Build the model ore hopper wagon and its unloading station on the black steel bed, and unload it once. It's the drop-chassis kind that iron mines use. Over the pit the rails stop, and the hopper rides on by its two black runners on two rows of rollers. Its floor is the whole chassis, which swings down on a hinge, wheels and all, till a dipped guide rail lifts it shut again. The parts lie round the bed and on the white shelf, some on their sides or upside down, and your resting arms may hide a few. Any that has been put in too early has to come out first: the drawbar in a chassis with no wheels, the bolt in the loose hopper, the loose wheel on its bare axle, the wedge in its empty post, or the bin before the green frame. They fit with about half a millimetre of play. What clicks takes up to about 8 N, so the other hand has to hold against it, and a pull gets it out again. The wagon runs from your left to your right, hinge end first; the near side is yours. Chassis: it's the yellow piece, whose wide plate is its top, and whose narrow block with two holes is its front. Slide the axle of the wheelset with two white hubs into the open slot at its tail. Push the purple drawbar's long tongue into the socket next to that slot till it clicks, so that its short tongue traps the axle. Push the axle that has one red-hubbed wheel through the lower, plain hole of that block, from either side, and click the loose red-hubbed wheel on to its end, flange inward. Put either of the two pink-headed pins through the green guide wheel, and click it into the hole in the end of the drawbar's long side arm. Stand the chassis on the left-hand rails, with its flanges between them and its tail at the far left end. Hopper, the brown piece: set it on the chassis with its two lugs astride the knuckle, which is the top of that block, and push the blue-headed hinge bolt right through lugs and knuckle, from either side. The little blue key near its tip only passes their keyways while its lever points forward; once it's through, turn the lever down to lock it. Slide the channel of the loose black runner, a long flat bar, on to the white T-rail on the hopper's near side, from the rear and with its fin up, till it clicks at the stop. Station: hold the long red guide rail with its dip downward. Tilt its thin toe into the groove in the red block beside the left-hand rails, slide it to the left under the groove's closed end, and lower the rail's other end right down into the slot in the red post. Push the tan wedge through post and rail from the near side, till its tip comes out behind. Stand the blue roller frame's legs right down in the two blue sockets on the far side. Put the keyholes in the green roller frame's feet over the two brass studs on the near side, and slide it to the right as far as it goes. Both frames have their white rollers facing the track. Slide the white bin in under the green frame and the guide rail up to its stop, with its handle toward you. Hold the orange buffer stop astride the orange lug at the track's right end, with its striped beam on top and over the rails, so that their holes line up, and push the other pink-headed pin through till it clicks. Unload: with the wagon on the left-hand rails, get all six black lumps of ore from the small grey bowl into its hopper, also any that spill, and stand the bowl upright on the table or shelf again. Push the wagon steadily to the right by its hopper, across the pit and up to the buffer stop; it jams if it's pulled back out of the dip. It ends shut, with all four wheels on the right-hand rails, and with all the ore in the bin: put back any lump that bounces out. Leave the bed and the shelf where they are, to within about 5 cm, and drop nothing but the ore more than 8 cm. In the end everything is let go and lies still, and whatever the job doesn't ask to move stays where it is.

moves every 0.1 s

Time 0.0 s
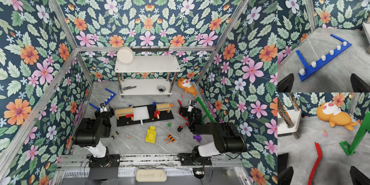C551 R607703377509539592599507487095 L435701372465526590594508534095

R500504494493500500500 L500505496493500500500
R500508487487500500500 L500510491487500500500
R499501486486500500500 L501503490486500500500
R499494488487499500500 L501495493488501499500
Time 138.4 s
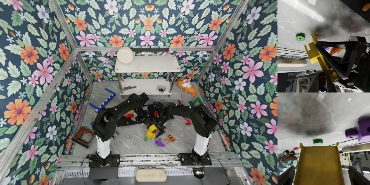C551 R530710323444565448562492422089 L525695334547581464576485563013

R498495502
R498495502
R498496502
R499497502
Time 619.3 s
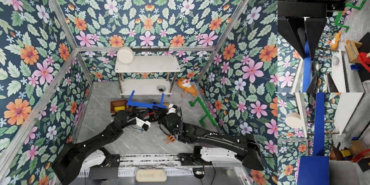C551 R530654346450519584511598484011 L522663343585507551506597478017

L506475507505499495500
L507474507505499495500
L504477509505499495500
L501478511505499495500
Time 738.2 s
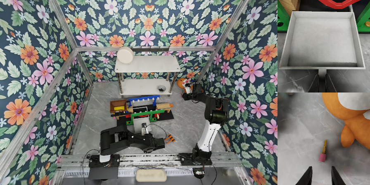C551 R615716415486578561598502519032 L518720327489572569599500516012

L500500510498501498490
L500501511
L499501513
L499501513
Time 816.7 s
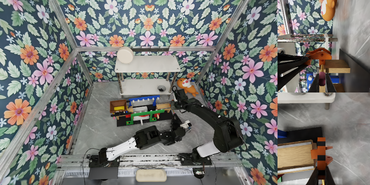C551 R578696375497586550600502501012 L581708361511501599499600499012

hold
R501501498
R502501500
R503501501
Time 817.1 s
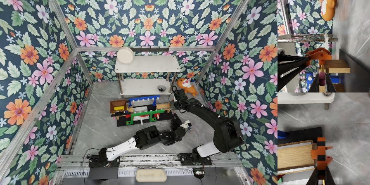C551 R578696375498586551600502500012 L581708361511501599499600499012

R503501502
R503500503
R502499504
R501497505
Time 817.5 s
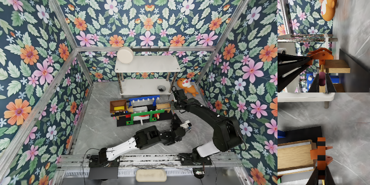C551 R578698375499587549600502500012 L581708361511501599499600499012

R501496505
R501495505
R501493505
R500493504500497500490
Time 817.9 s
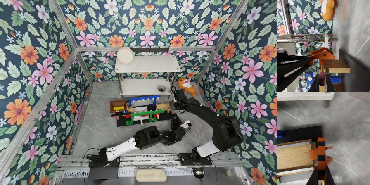C551 R578698376499587549600501500012 L581708361511501599499600499012

R500493504500496500490
R499494503500495500490
R499496502500494500490
R499495502500494500490
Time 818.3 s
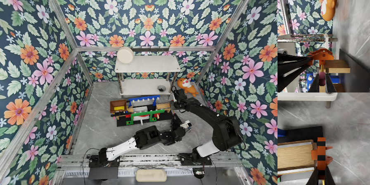C551 R578698376497587549600501504012 L581708361511501599499600499012

R499495502501493500490
R499495502501493501490
R498495501501493501490
R498495501501493501490
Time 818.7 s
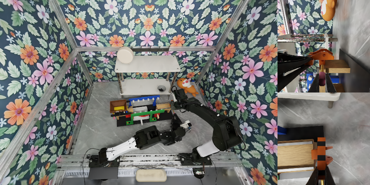C551 R578698376495588548600500509012 L581708361511501599499600499012

R497495500501493501490
R498495500501493501490
R496495499501494501490
R494495498502495501490
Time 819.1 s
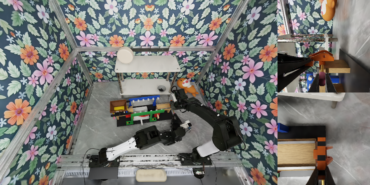C551 R577698376493588548599501513012 L581708361511501599499600499012

R495495498502497501490
R497495499
R498495499
R498495499
R498495499
R498495499
R498495499
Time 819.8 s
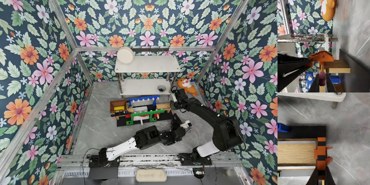C551 R577697375493587548599501514012 L581707361511501599499600499012

R498496499
R498498499
hold
hold
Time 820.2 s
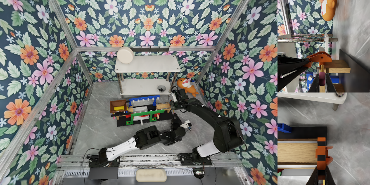C551 R576697375492587549599501515012 L581707361511501599499600499012

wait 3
R499501500 L499501505
R498501500 L498500508500501500490
R497501499 L497500510
R497501500 L498501511
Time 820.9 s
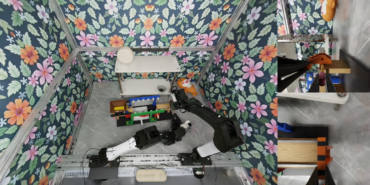C551 R575697375491587549599501516012 L582707361511501599499600499012

R497501500499501500490 L497500512
R498501500 L497500513
R497502500 L498500510
R496502500 L500500506
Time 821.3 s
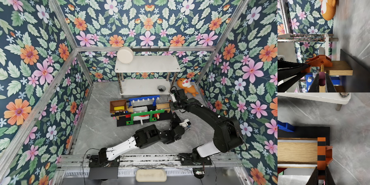C551 R574696375491587549599501517012 L581707364510501599499600499012

R497502500 L501500504
R499502500 L501500503
R499502500 L501500503
R499502500 L500500503
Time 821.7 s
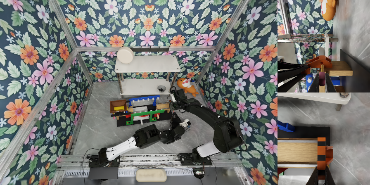C551 R574696375491586549599501516012 L581707364511501599499600499012

R499502500 L500500503
R500502500 L499500503
R500502500 L499500502
hold
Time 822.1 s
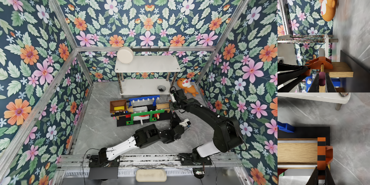C551 R574697375491587549599501515012 L581707365512501599499600499012

hold
hold
hold
hold
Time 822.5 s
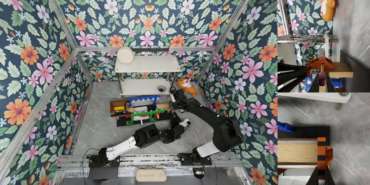C551 R574697375492587549599501515012 L581707365512501599499600499012

L499500502
L498500504
L499500504
L499500503
L499500502
hold
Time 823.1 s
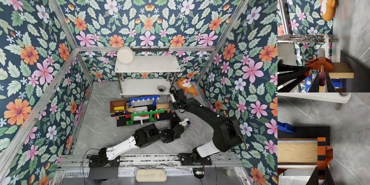C551 R574697375492587549599501515012 L581708366512501599499600499012

L500500501
L500500502
L500500503
L500500503
L500500503
L501500503
L501500504
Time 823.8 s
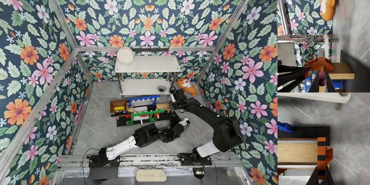C551 R574697375492587549599501515012 L580708367512501599499600499012

L501500505500501500490
L500499507
L500499508
L499500510
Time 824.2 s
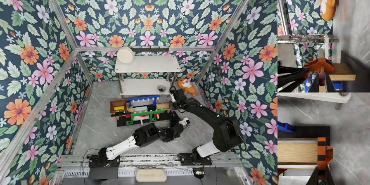C551 R574697375492587549599501515012 L580708368512501599499600499012

L498500510500499500490
L499500507
L499500505
L499500504
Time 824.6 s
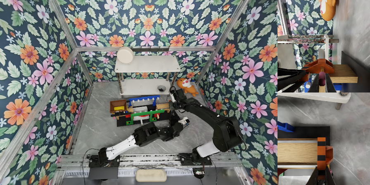C551 R574697375492587549599501515012 L580707369513501599499600499012

L499500504
L499500503
L499500503
L499500502
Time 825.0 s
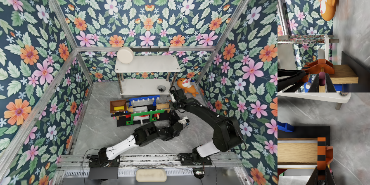C551 R574697375492587549599501515012 L580707370512502599498600499012

hold
hold
hold
hold
R500500500499499500514
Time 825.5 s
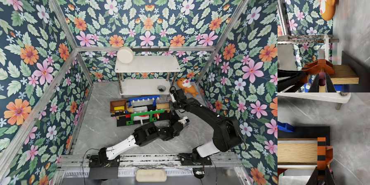C551 R574697375492587548599501515012 L580707370512502599498600499012

R500500500499499500510
R499500500499499500508
R500499503
R501498505
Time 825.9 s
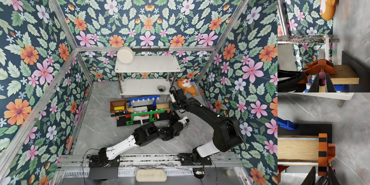C551 R573697374490588546599503516022 L580707370512502599498600499012

R502499505
R503497501
R503495497500501498500
R505496488497501497500
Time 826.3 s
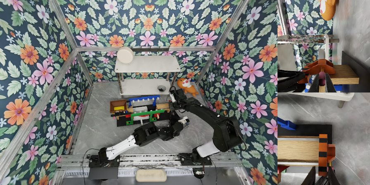C551 R573697374490588546599502517022 L580707370512502599498600499012

R508496481494501496500
R507479483499501498500
R503461488505501501500
R500462494507501501500
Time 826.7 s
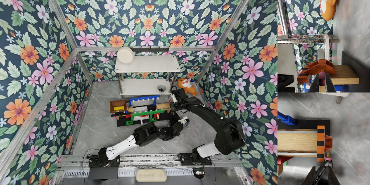C551 R574691370491589545599502517022 L580707370512501599499600499012

R500474496505501501500
R501492496
R503502494
R502501496
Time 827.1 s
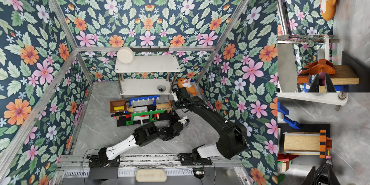C551 R574687370490587547599502517022 L580707370512501599499600499012

R502500497
R502500498
R501500498
hold
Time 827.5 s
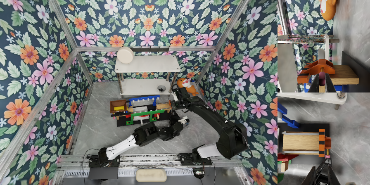C551 R574687370491588547599501516022 L580707370512501599499600499012

hold
hold
hold
hold
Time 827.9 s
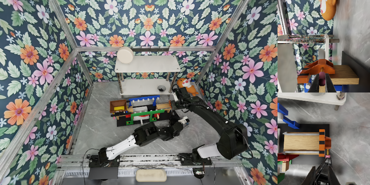C551 R574687370491587548599502516022 L580707370512501599499600499012

R500502499
R500502499
R500502499 L498500503500499500490
R500502499 L496499506499498500490
L494499508499497500490
L492499510499496500490
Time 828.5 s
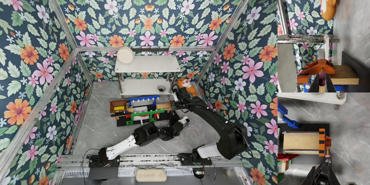C551 R574687369491587548599502516022 L580707370512501599500600499012

L490499513500495501490
L488499515500494501490
L488499518500495501490
L487499520499495501490
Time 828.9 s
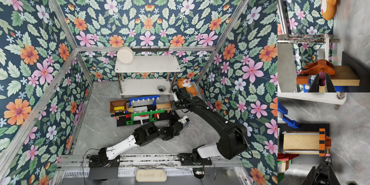C551 R574687369491587548599502516022 L580707371512501599500600499012

L487499522499495502490
L487499523499495501490
L487500523500495501490
L487499522500495501490
